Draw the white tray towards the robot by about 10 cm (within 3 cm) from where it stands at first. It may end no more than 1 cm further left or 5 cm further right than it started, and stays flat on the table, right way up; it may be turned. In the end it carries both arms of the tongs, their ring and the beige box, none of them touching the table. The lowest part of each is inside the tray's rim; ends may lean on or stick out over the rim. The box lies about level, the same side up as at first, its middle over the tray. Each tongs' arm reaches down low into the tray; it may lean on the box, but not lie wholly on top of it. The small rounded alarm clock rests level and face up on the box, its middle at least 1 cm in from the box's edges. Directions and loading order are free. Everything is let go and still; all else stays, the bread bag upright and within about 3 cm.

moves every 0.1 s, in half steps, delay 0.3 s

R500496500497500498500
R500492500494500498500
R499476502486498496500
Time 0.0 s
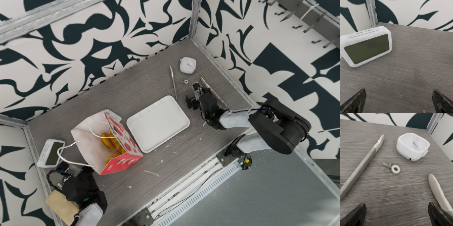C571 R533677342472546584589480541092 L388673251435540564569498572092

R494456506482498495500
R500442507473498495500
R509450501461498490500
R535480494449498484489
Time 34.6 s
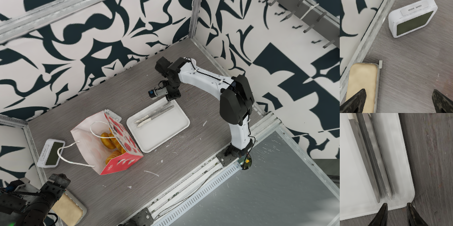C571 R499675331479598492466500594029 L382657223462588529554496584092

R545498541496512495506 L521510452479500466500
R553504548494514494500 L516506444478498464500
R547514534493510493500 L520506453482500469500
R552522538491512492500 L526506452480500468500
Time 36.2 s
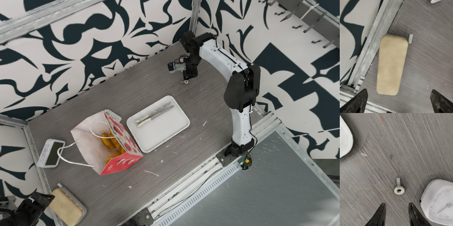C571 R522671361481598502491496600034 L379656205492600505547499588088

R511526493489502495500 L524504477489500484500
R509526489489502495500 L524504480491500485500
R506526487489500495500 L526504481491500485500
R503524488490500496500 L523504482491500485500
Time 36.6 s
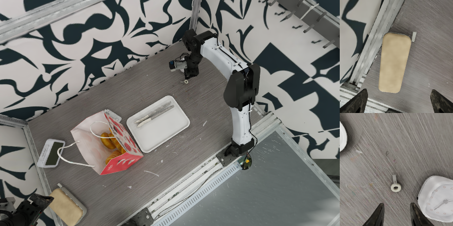C571 R523671363481598502492496600039 L379656203495600503546499589088

R503524488490500496500 L522504483492500486500
R503524488490500496500 L522504483491500487500
R501524487490500496500 L522504483491500487500
R501524487489500498500 L522504483491500487500
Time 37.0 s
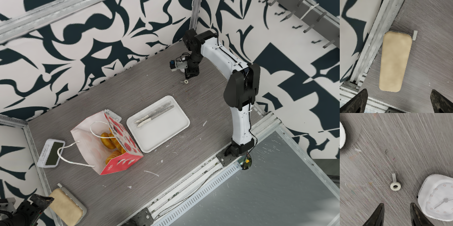C571 R524671363482598502493496600039 L379656203495600503546500589088

R501526487489500498500 L524504484492500486500
R501526487489500498500 L524504484492500486500
R501524487489500498500 L524504484492500486500
R501524487489500498500 L522504483492500486500
R501524487489500498500 L524504484492500486500
R501524487489500498500 L520502487493502489500
R501524487489500498500 L519502488495502490500
R501522487489500498500 L517502487494502491500
R500516488492500497500 L516502489494500491500
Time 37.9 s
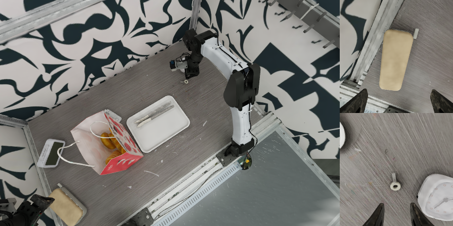C571 R524671363482598502493497600039 L380656202497600502546500589088

R500506493 L516502489494500491500
R499500494 L516502489496500491500
R498500496 L518502490496500491500
R497500498 L518502490496500491500
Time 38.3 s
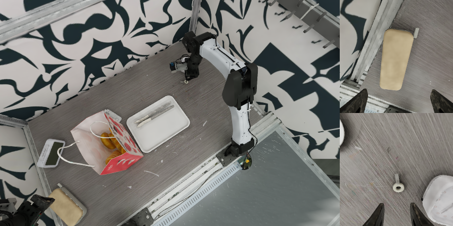C571 R524674362484599499493500600039 L380656202497600501547500588088

R497500498 L518502490495500490500
R497500498 L518502490495500490500
R497500498 L518502490496500491500
R497500498 L518502490496500491500
R498500496 L518502490496500491500
R498512499 L516510489496504491500
R498522499 L516520486495506492500
R501548498 L515546484495514492500
R504574500 L516572479494520491500
R503578499 L513586480495522492500
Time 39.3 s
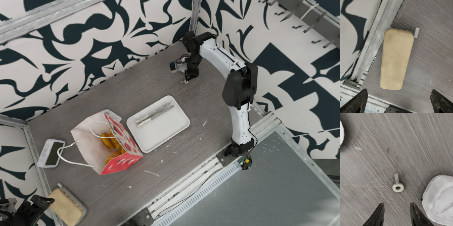C571 R524674362484599499493500600039 L380656202497600501547500588088

R498568506 L505590482498524496500
R495546508 L500572486497520498500
R495532508504500505500 L499572490498514496500
R495526504 L502572494498508499500
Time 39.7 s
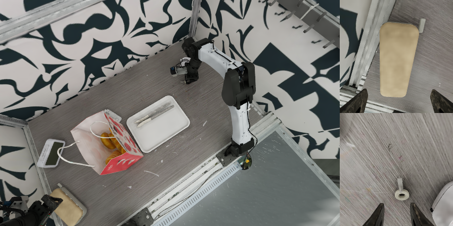C571 R526684361485599496493503600039 L381668199500600500555500584088

R497522501501500503495 L506572494
R498516499501500503495 L510566492
R497514498501498503490 L504548493
R498514496499498502490 L506534494
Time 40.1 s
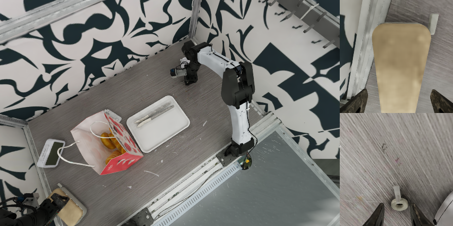C571 R525687362484599498493501600037 L381678199499600500559500581088

R498510496499500502490 L510522492497500493495
R499510494499500502490 L515518491495500492495
R499510494499500502490 L519516488496500491490
R499510494499500502495 L521514490496500491490
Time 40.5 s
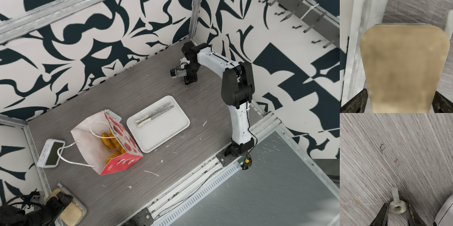C571 R525688362484599499493500600024 L379683200497600501559501580086

R499504494499500502495 L524516489495500490490
R499496494499500502495 L524516489495500490490
R499474494499500502505 L524516489495500490490
R499452494 L524516489495500490490
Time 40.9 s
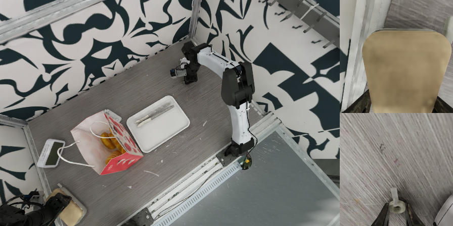C571 R525688362484599499493500600024 L378683200496600501559501580072

R498434496 L524508489495500490490
R498420499 L524500489495500490490
R498432496 L524482489496500488490
R501446491 L524466489496500488495
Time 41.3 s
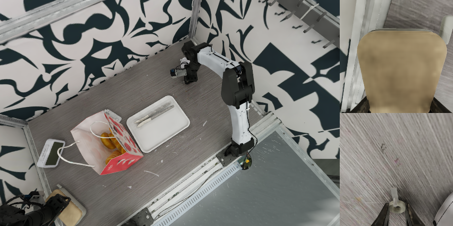C571 R525685362484599498493501600024 L378683200496600501559501580062

R502458489 L523458491496500491495
R501464491 L521456490495500492495
R498466496 L524460489495500492505
R498466499 L523458491497500493500
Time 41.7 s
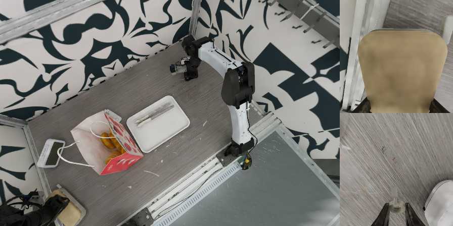C571 R525680363484599498493501600024 L378681199498600501559501580061

R497466501 L520460491499500494500
R497468501 L520462491
R496468502 L520468491496500495500
R496468502 L519468488496500495500
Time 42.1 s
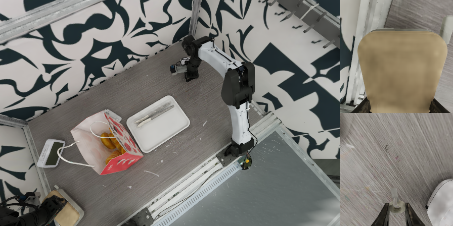C571 R525680362485599497493502600024 L379677199499600500559500580062

R496468502 L518466490
R497470501 L518470490
R497470501 L517474492
R497470501 L520478491
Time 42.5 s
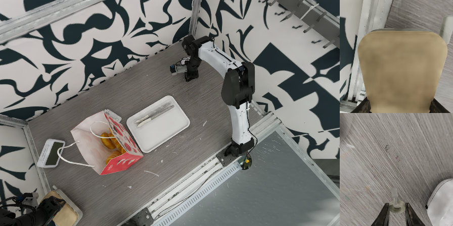C571 R525679362485599497493502600024 L379675199500600500559500580062

R497472501 L519480493
R496470500 L517480492
R494470501 L517480492
R494470501 L516480494
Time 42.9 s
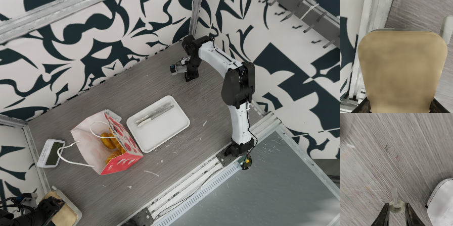C571 R525679362485599497493502600024 L379674199500600500559500580062

R494470501 L516480494
R497472501 L514480492
R497474501 L514480492
R496474500 L514480492
R496474500 L517482492
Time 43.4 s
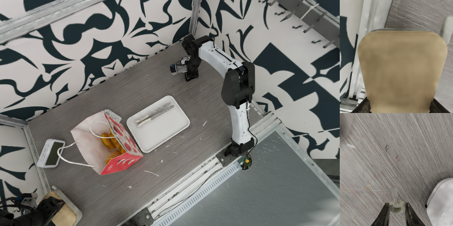C571 R525679362485599497493502600024 L379674199500600500559500580062

R497474501 L517482492
R497474501 L514484492
R496474500 L511488493
R497474501 L510488495
R497474501 L510488495
R496474502 L508490495
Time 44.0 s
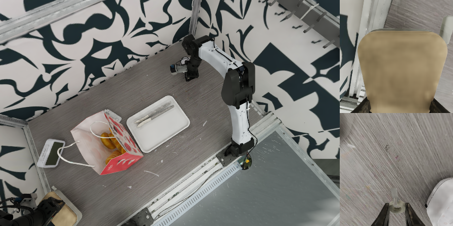C571 R525679362485599497493502600024 L380673199500600500559500580062

R494474501 L508492495
R496476502 L507492497
R497476501 L507492497
R496476500 L507492497
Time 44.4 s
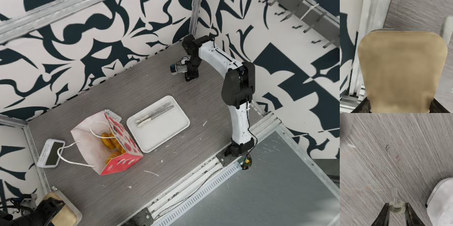C571 R525679362485599497493502600024 L381673199501600500559500580062

R496476500 L507492497
R496476500 L505492496
R497476501 L504494498
R497476501 L504496498
R497480501
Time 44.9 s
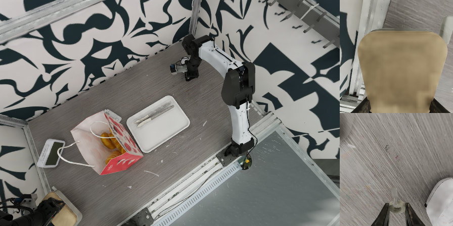C571 R525679362485599497493502600024 L381672198501600499559500580062

R497484501
R497486501
R497486501
R495486492501502503500
